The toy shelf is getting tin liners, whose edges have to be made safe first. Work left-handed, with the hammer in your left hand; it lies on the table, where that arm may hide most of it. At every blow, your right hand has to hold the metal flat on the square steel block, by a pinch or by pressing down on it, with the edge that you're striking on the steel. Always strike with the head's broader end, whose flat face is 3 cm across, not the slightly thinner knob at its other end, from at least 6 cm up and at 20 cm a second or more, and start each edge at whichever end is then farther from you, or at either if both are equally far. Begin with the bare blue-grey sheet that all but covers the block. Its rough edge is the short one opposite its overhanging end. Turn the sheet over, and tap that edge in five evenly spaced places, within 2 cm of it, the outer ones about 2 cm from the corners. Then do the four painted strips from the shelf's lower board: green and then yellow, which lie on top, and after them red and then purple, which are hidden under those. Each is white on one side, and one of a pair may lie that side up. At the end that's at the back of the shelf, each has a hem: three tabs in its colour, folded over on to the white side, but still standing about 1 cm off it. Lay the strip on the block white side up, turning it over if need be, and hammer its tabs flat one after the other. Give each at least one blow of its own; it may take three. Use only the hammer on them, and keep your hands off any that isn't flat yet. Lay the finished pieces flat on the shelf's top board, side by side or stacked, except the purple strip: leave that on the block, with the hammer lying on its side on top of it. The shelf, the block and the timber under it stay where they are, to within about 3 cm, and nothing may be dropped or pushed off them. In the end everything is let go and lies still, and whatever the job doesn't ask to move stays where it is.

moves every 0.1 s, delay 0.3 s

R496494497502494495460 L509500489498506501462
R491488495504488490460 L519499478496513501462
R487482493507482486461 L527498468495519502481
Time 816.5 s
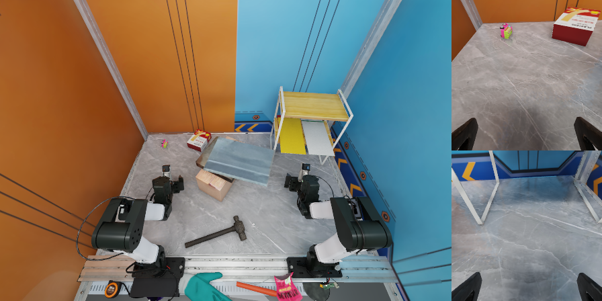C551 R585701374512543589599500487094 L425701372484542589599509513093

R486473495510479484481 L532496466495522502500
R485469497512478483490 L535501465493524503500
R483468497512477482500 L535507463491524504500
R481469496512476481500 L535510461490525504500
R481471494512476481500 L535512459489525504500
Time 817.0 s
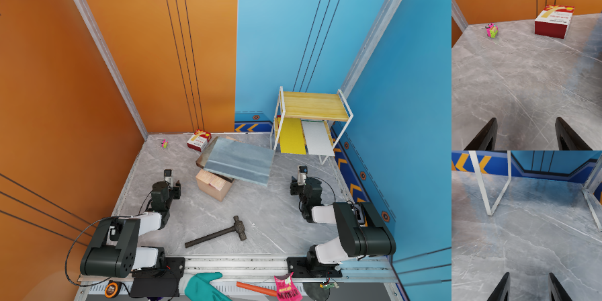C551 R583700371503542591599488502036 L431699364497544590600509498055

R480475493511476482500 L535514458489525504500
R480478492510476482500 L535516457488525504500
R480481492510476482500 L534518456488525504500
R480483492510476482500 L533518455488525504500
R480485493511476483500 L532519455488524504500
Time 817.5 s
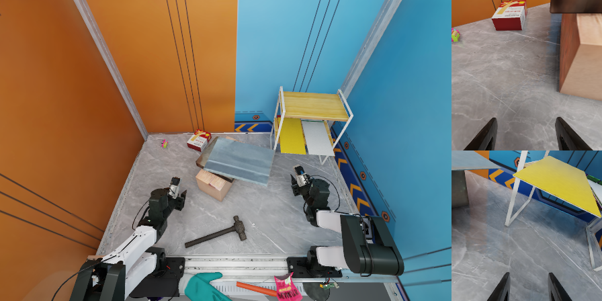C551 R578690369486531594591466525036 L443697351521549585595512470055

R479486494513476483500 L532519455488524504500
R479485496515476484500 L531519455488524504500
R480483498517476484500 L530518455488524504500
R481483500519477485500 L529515456490523504500
R481481502522477486500 L529514457490523504500
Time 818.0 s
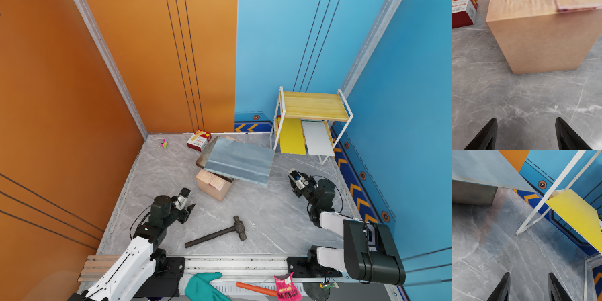C551 R573686367467525591573446542036 L456699337542557571581511443055

R481479504524477487500 L528511459492522503500
R483478505525477488500 L527510461492522503500
R483477505527477488500 L527508462493521502500
R483478504527478488500 L527507463493521502500
R487481502521483491500 L519504474495514501500
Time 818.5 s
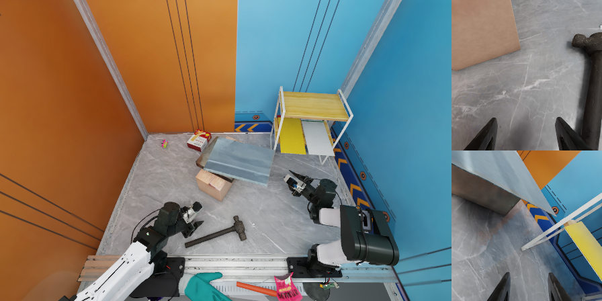C551 R567686366447518583552430548036 L467704321557566549561507421055

R488482500520484491500 L516503478495512501500
R490484501518485492500 L516501480496511500500
R491489502516486493500 L516501481496511500500
R490492501517485492500 L512498488497507499500
R488492501518483491500 L508494496499503498500
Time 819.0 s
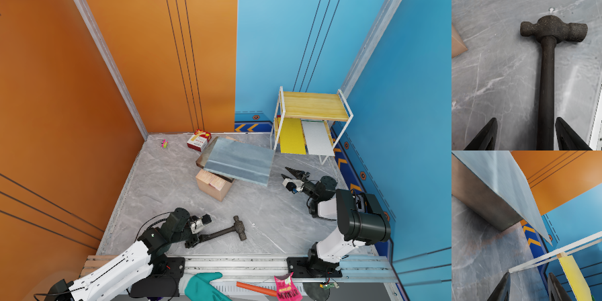C551 R563682368432506573534415540036 L475707310564571530540503408055

R487492501520481490500 L507492500500501497500
R487493501521480489500 L507491501500501496500
R490496499515485492500 L506491502500501497500
R491498498514486492500 L506491502501501497500
R491499498513486493500 L506492502501501497500
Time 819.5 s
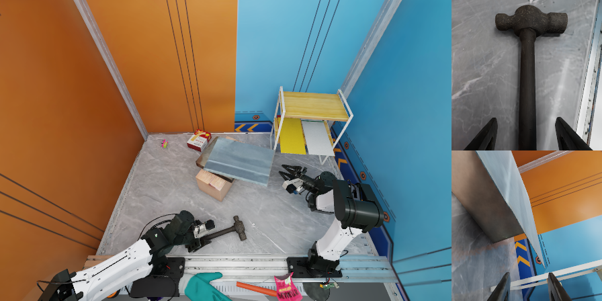C551 R559680370419500559520406527036 L477709305564574523533501406055

R491499500512487493500 L504494501
R491501501512486493500 L503497500
R490501500512486492500 L501498500
R491504500509487494500 L501498501
R493506499504491496500
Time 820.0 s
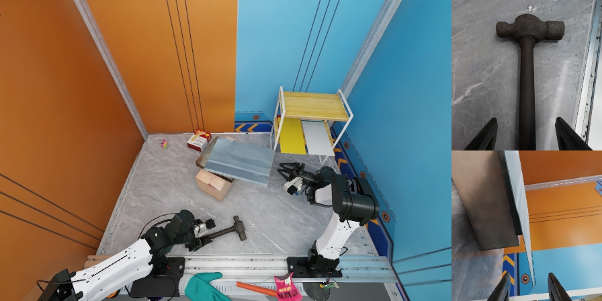C551 R557678370411498545507401510036 L479708306565572523533500406055

R495507499499494498500
R497507499497496500500
R497505501497497500500
R498503501497498500500
R498502501
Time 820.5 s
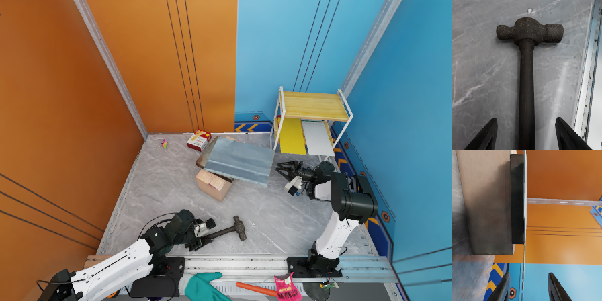C551 R555678370406499535500400498036 L479707306566571523533500405055

R499502501
hold
hold
hold
hold
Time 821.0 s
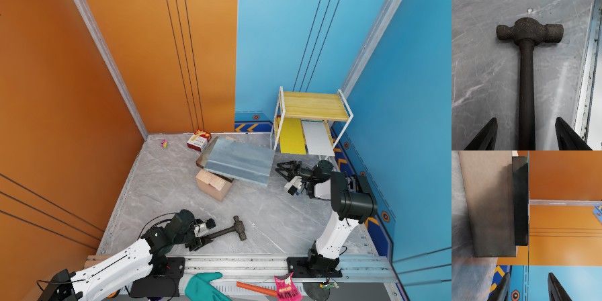C551 R555679370406500533500400501036 L479707306566571523533500405055

hold
R491499501 L500511499
R481499503501500501500 L500522499
R474499506501500502500 L498532499
R473500509 L496538497498500502500
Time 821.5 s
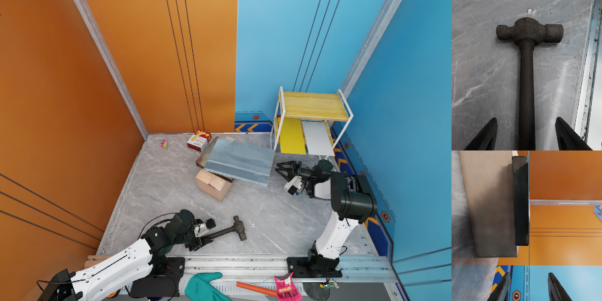C551 R554679370406501533500400501036 L479707306566571523533500405055

R477501512500503502500 L499528499
R479500512500504502500 L502517502
R488500511500504502500 L503510502502500497500
R496501509500505502500 L500510500
R502501508500505501464 L498509498501500499460
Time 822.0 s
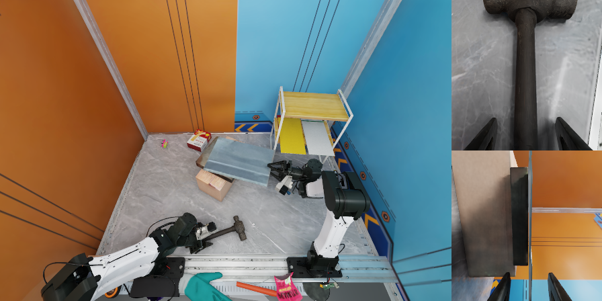C551 R543679370404500528501400501036 L479717305564574521533498405055

R503500507500504501464 L496509496500500500460
R503500506500504501486 L495509494499500501464
R503500506500503501500 L493510495498500502479
R503500505500503501500 L493510495498499502479
R503500505500503501500 L493510495498500502479
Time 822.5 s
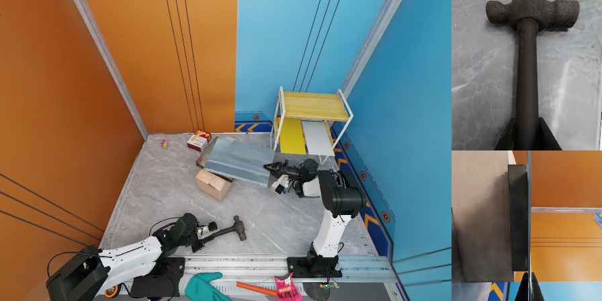C551 R540679372404499529501400500002 L481718307567570523532500405021

R501489503500503501499 L494498495
R500478502 L494488495498500502490
R499464499500504500499 L492477495497499503490
R499450496500504500499 L494465498498499502490
R495438489503506501499 L494453505
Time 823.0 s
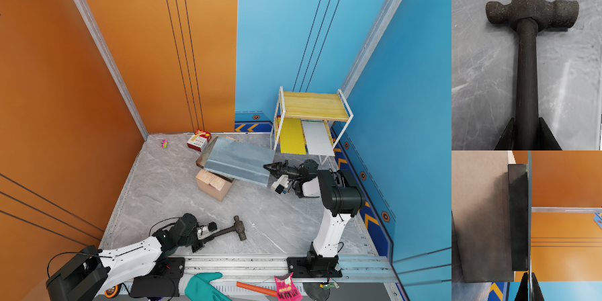C551 R540679372404498529502400501002 L480718306567571523532501405021

R489433482506507501499 L495443512502498497490
R483434475507511501499 L495433521505498492490
R481437470505515502499 L498425526508499488490
R488455478505512501499 L509432523511503485490
R491456482505514501499 L514426523514507482490
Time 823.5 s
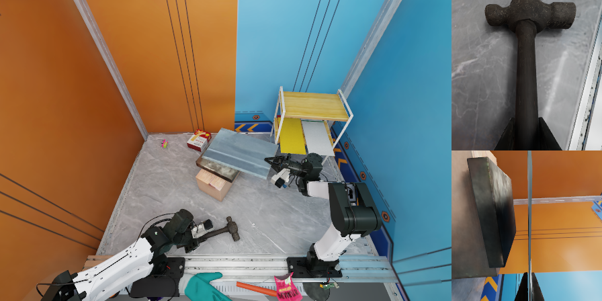C551 R539664371408499538503400505002 L472711304557580519537496407021

R491455484505516502499 L514421524514509480490
R495462487506514501499 L517428521514509480490
R498465488502508506499 L519431523516509480490
R503472493498503510499 L522440518517511481490
R502476495494501513499 L522444512514512482490
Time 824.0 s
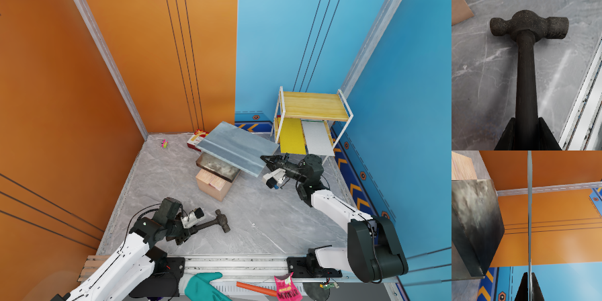C551 R532651364416502554504401510002 L463700310552583522548493412021

R501473493497499513499 L521446514514510482490
R500469490500497513499 L522446515515509482490
R499467489502496512499 L523446516515509481490
R498467488503496512499 L523446515515509481490
R498467488504496511499 L522446515515509481490
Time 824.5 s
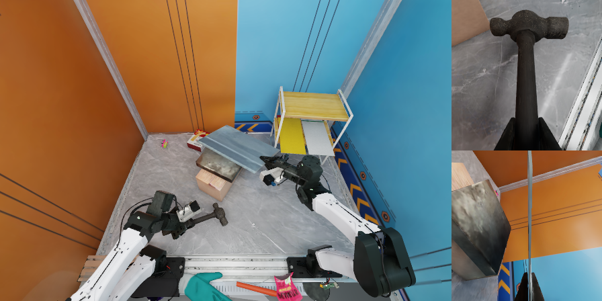C551 R532651363420506560514405528002 L462693313553581523548494412021

R498466488505496510499 L523447514515509482490
R498466488490495521499 L524449513515510482490
R498466488475495532499 L525452512515510482490
R498465488463495541499 L525454511514510482490
R498465488456495546499 L525455511514509482490
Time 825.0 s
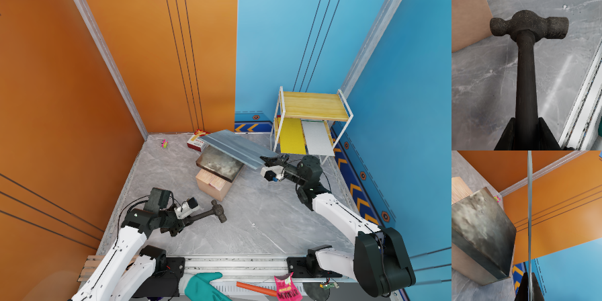C551 R532651363420507560524413542002 L460690314554581524548494413021

R498464488453495548499 L525455511514509482490
R496469486448492550499 L525454512515509482490
R492474482445489551499 L525456511514509482490
R490478480443487551499 L523463508512508484490
R490479481442487551499 L520474505509507486490
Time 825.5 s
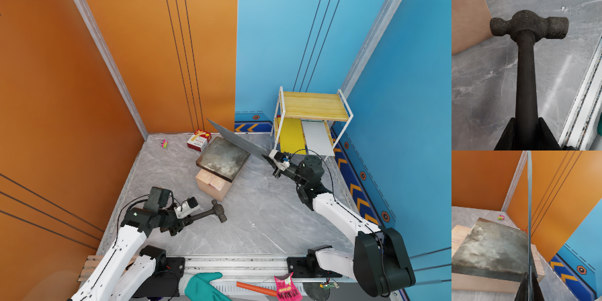C551 R534648366424503564560467573002 L461689315555580524547495412021

R490478481443487551499 L516483502505506489490
R491475482445488551499 L512490500502505492490
R492471483448490550499 L509493499501504494490
R493468484449491550499 L506496499500503496490
R494467485450492550499 L504498500500502497490
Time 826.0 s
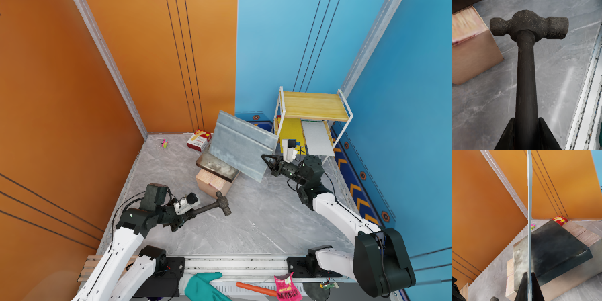C551 R534650365422506563551563558002 L465680318564571530543499410021

R494466485469492537499
R494465485488492524499
R494464485503493513499 L499502500
R494464485511493508499 L499502500
R494464485514493505499 L499502499
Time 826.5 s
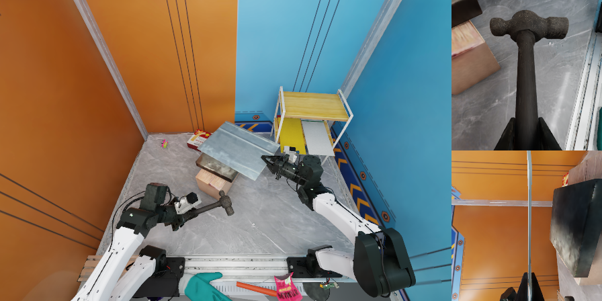C551 R534651365422507562504600493002 L467678318568567529540498408021

R494464485516493504499 L499502499
R494464486517494503499 L499502499
R496465488518495502499 L499502499
R498468491517497502499 L499502499
R500475495514499502499 L499502499
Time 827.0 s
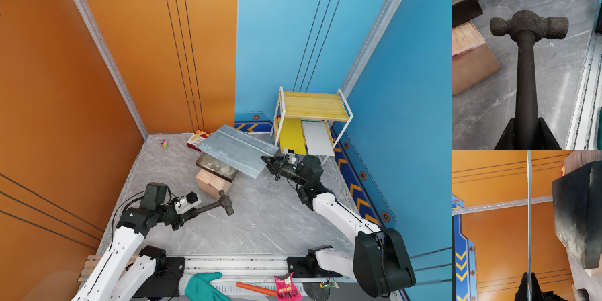C551 R533651364420506560496599484002 L467678318568567529540498408021

R501483499510501501499 L500502499
R501491502506502500499 L500502499
R501496503503502500499 L500502499
R501499503 L500502498
R501500503 L500502499
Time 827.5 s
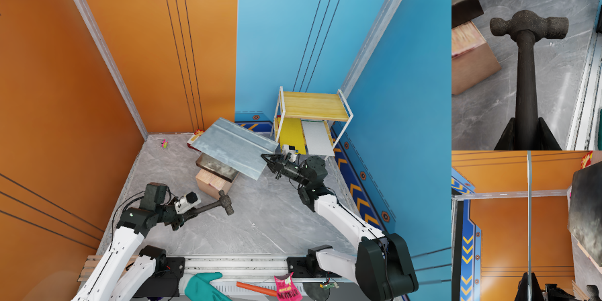C551 R532643361417497556495600497002 L467678318568567529540499408021

R501501503 L500502499
R501502503 L500502499
R501502503 L500502499
R501502502 L500502499
R501502502 L499502499
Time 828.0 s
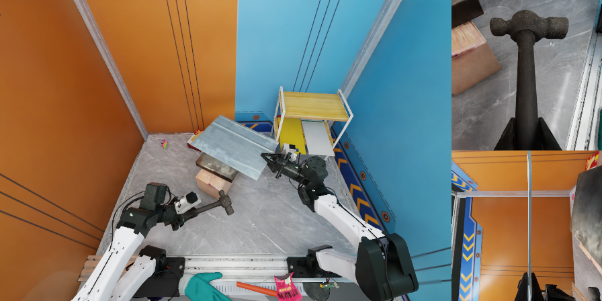C551 R532642361417496556495600500002 L467678318568567529540499408021

R500502501 L499502499
R500502501 L499502499
R500502501 L500502499
L500502499
L500502499
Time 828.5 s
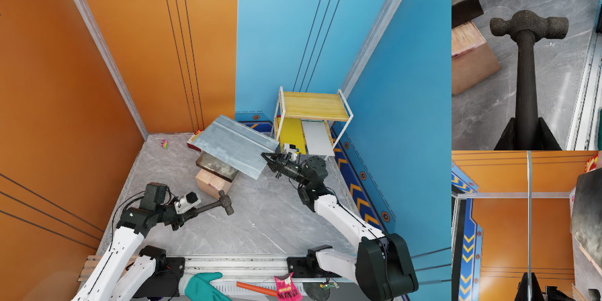C551 R532642361418495557494600500002 L467678318568567529540498408021

L499502499
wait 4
L487495505505501500490
L475490511510502500490
R501515500 L465484516515503500490
R501530501 L465478516519507501490
R502543501499501500499 L471471513521512499490
R502547500 L478467510522515496490
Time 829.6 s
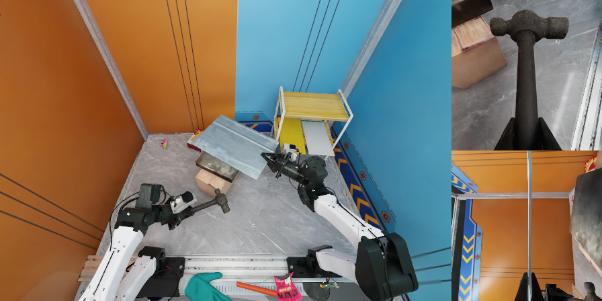C551 R532642362418496557495600500002 L461679321566567534544501410021

R503541499503501500499 L483467510522517494490
R504532499507502501499 L487468511521516492490
R504527498509501501499 L491469513521516491490
R504526498510501501499 L494468516521514488490
R503521497510501500499 L499467520521513486490
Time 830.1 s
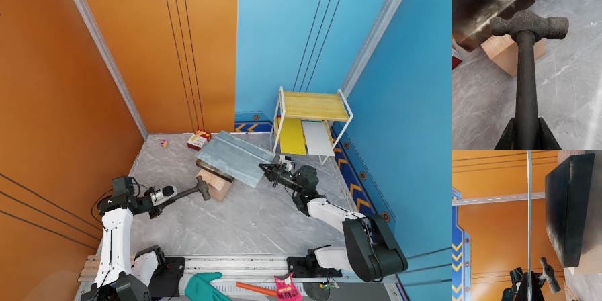C551 R532663362418503557497599490002 L442674332561562548540529413021

R502517497510500500499 L502466524521512485490
R502514496507500500499 L506466528521510484490
R503517496505500499499 L509466531520509482490
R503514495 L513468533518509482490
R503511495 L517470535516509481490
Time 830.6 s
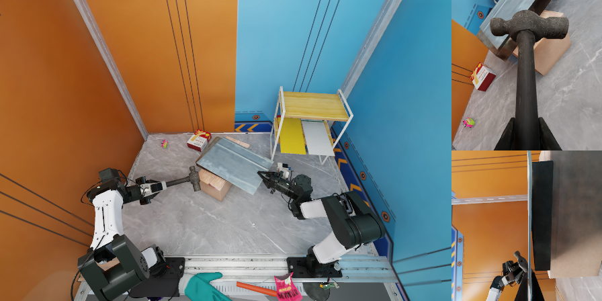C551 R533676362418501558497600494002 L433669345566551556524556421021

R503509495 L522472536514510481490
R503508495 L523475536513509482490
R502508495 L525482534510509483490
R502508496 L524488534509508485490
R501507498 L523489536508507488490
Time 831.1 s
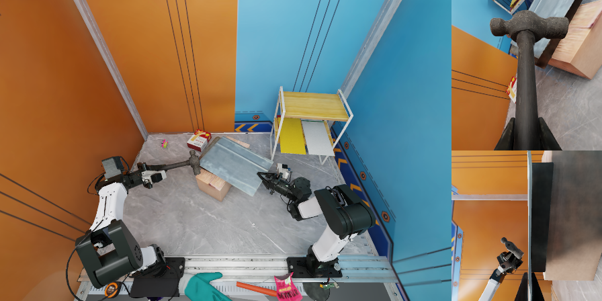C551 R533678362418499558497600499002 L433662362571532563519578440021

R501507498 L521490538509505491490
R500507499497500499499 L520489539509503493490
R500506499497500499499 L518488542510501494490
R500506500497500499499 L515486546511499495490
R500506499497500499499 L512482551512496496490
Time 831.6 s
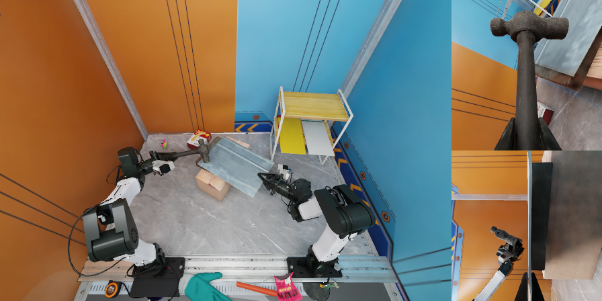C551 R533678362419498558497600500002 L443660377581513558520586452021

R500506500497500499499 L510478554514494497490
R500506500 L509478556513492496490
R500506500 L508480557512490495490
R500506500 L507482559511489494490
R500506500 L500484549506486494490
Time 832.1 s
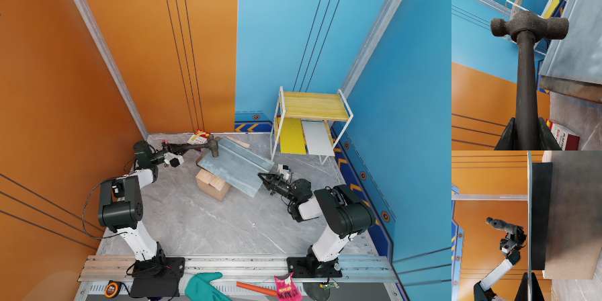C551 R533678362419498558497600500002 L453660390588502547517592466021

R500506500 L497483548504484493490
R500506500 L495482548502483492490
R500505500 L496482552502482491490
R500506500 L494486548498481490490
R500505500 L492488546496480489490
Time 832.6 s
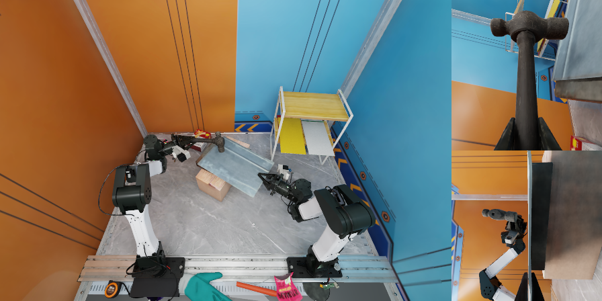C551 R533678362419498558497600500002 L460659400593495537512598482021

R500505500 L490486545495479489490
R500505500 L489483546495479488490
R500505500 L489483546495479488490
R500505500 L489484545494478488490
R500505500 L489485545493478487490
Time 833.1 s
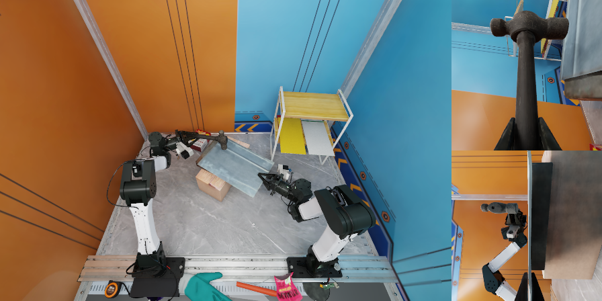C551 R533678362419498558498600500002 L464659405594492533511599492021

R500505500 L489485544492478487490
R500504500 L488484545493478487490
R500504500 L486483542491478487490
R500504500 L485483540491477487490
R500504500 L484483538490477486490
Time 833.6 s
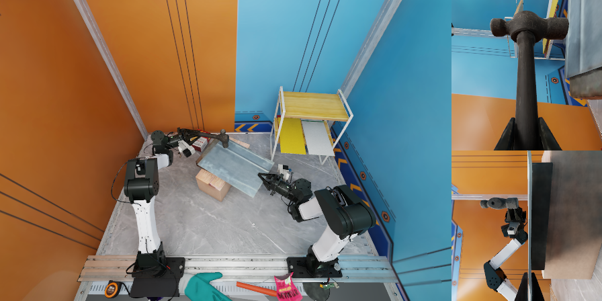C551 R533678362419498558498600500002 L466659408595491530511599497021

R500504500 L484483538490477486490
R500504500 L484483538490477486490
R500504500 L484484539489477486490
R500504500 L484485539490477487490
R500504500 L483487538491477487490
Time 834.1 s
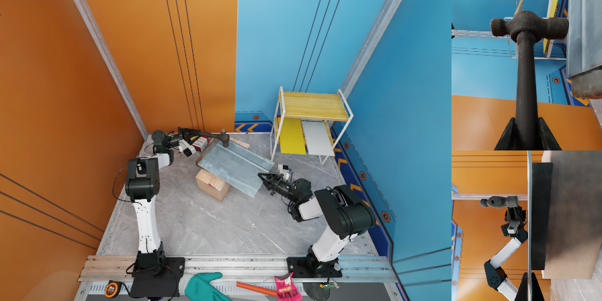C551 R533679362419499558498600500002 L466659409595490530511599498021

R500504500 L483489536493477488490
R500503500 L483490534495477490490
R500503500 L483489531498479491490
R500503500 L485489527500481493490
R500503500 L487488522503483494490
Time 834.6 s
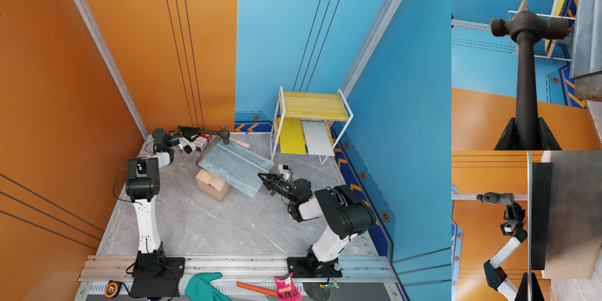C551 R533679362419499558498600500002 L466658412594490533514598490021

R500502500 L488488518504486495490
R500502499 L490489515504488496490
R500502500 L492490511504491497490
L494491508504493498490
L495493505504495499490
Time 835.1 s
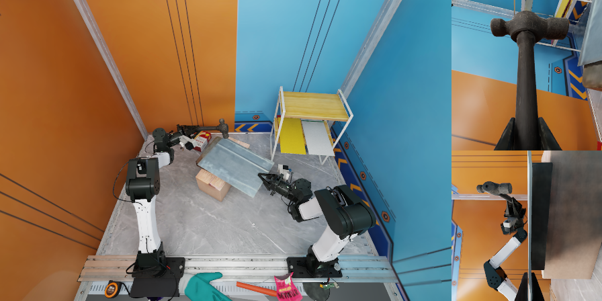C551 R533679362419499558498600500002 L464658416589488544520597487021

R500502500 L497494502504497500490
L499495499504499500490
L501495498504500501490
L501496497503501501490
L501497497
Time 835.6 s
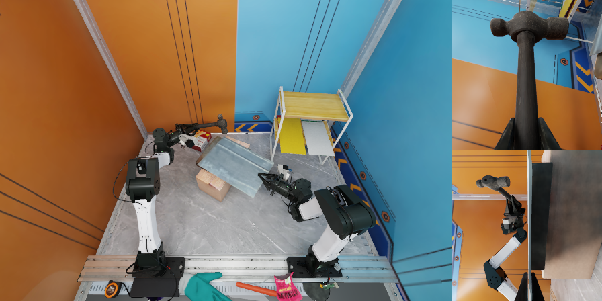C551 R533679362419499558498600500002 L462657419585485550523597489021

L501498498
L501498498
L501499498
L501499498
L501499498
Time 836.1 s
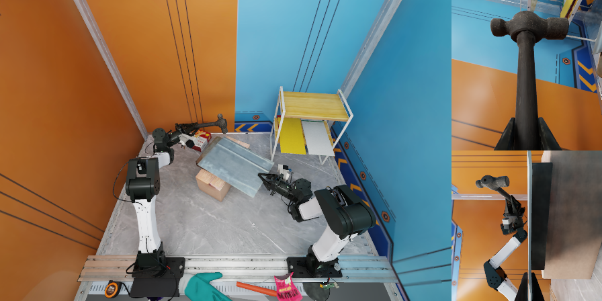C551 R533679362419499558498600500002 L462656419585484550523597492021

L501499498
L501499498
L501499498
hold
hold
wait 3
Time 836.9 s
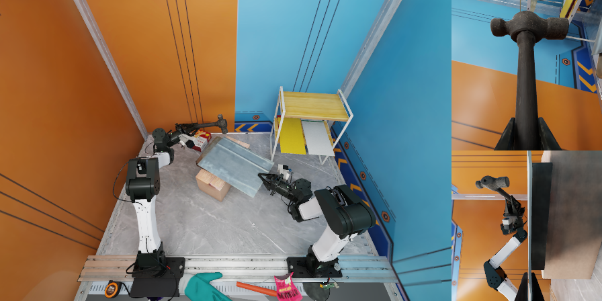C551 R533679362419499558498600500002 L462656419585485550522597492021

L498491499500500495490
L497482499500499491490
L496475498499499487490
L494472500498499484490
L493494503499497495490
L493516506500495506490
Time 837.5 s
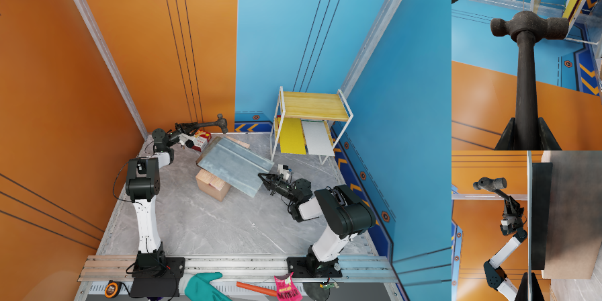C551 R533679362419499558498600500002 L462654418586482548525597492021

L494539508499494516490
L496554508498494523490
L495561505497494526490
L495560501498495528490
L495554496500497530490
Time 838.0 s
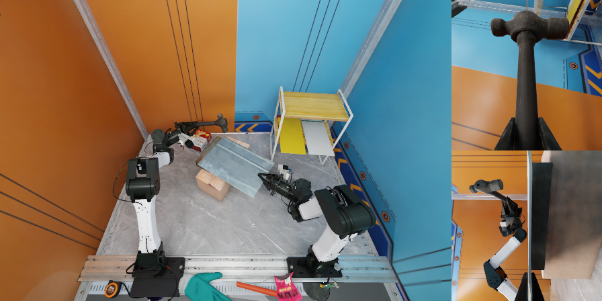C551 R533679362419499558498600500002 L463654417587482547521598498021

L496552494502498532490
L494548497495499517490
L490543499489499503490
L488535500484499492490
L488523500484499486490
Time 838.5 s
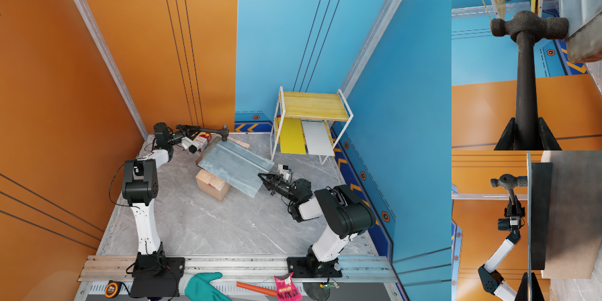C551 R533679361418499558498600500002 L464660418587502550493599509021

L485509492485500481490
L484493484488501477490
L486477475492502475490
L489464470496504475490
L490456468498504475490
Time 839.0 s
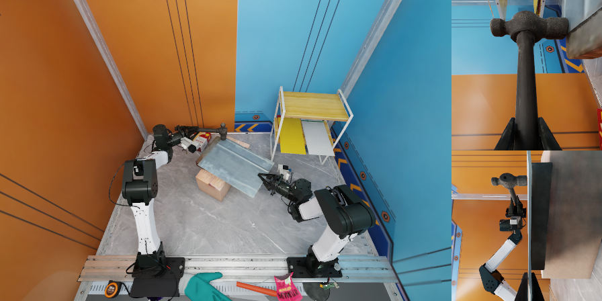C551 R533679361418499558498600500002 L461663419584499554502600499021

L489449467500502475490
L490472474502500490490
L491494483503498504490
L493517491503497516490
L494538496501496523490
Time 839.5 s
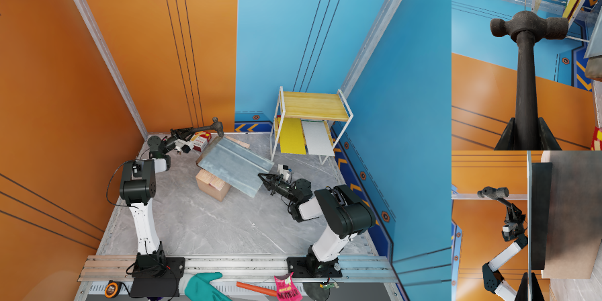C551 R533679361418499558498600500002 L457656411582481553528595491021

L496554498498496526490
L497561498496496528490
L497563496496497530490
L497561493497498530490
L497545493495500517490
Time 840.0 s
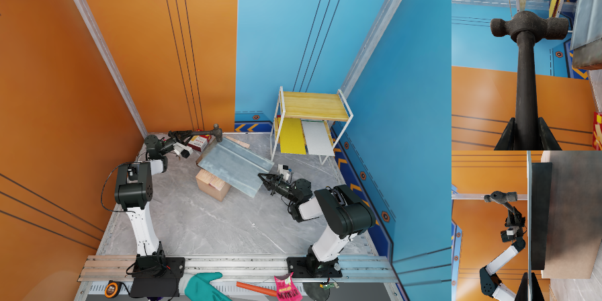C551 R533679361418499558498600500002 L456661409584493554509600499021

L494541496489500503490
L491534498485500491490
L491522498484501485490
L488508490486501479490
L486491481489501477490
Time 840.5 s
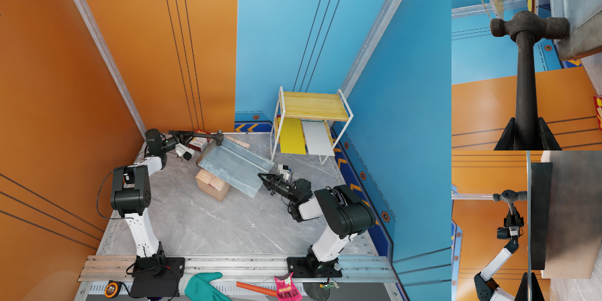C551 R533679361418499558498600500002 L457660408583503556491599509021

L487475473494502475490
L490463469497504475490
L492454466500504475490
L490450465501502475490
L492475473501500490490
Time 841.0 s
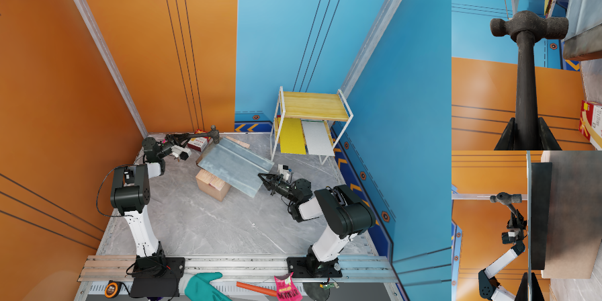C551 R533679361418499558498600500002 L451660406579492561514599495021

L493498482503499505490
L494523490503497516490
L496545495499497523490
L497561498495496526490
L498566499493496528490
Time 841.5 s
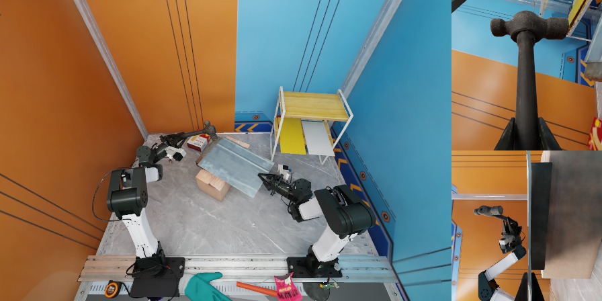C551 R533679361418499558498600500002 L450651398579480558526596497021

L497567497494497529490
L498567494494498530490
L499544492495500517490
L496540494489500503490
L493535496485500491490
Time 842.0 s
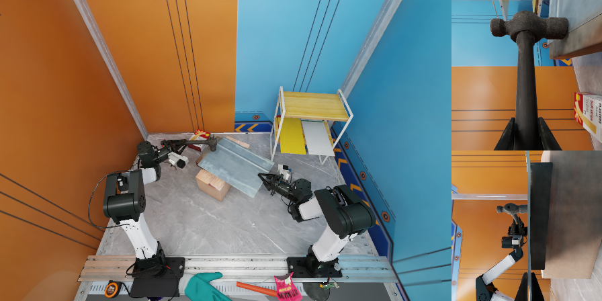C551 R533679361418499558498600500002 L450662398579501561497600502021

L493524497484501485490
L488511484486499480490
L484495471490498477490
L483479459495497476490
L485461453500498476490
